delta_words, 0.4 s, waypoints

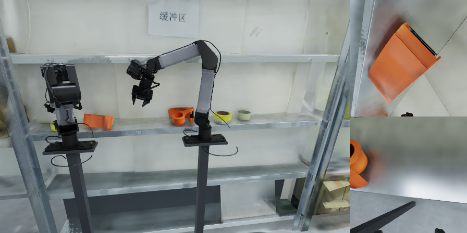R -193 278 996, -37 82 44, 93 32 20, 46. L -493 292 962, 21 79 58, -48 -43 76, 0. Camera 435, 0 33 94, 100 0 0

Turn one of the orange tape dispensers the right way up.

R left 57 up 9 away 2 tipaway 3 cw 3 tipleft 4 close 1 L right 0 tipnear 1
